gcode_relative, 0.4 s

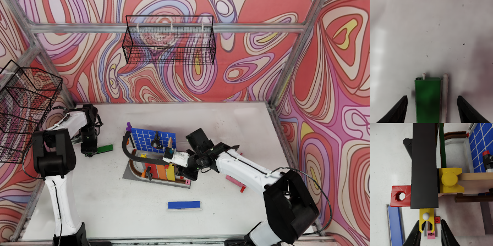R 259 -37 121, 12 61 -79, 98 -21 -1, 22. L 424 387 23, -6 24 -97, 96 27 1, 63. Camera -120 -59 872, 64 -1 -77, -1 -100 0

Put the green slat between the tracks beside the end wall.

T1 G91 G1 X0.4 Y-1.8 Z2.3 A0.1 B-0.4 C0.2 S22.9
T2 G91 G1 X-0.6 Y1.2 Z-5.1 A0.0 B0.0 C0.0 S63.6
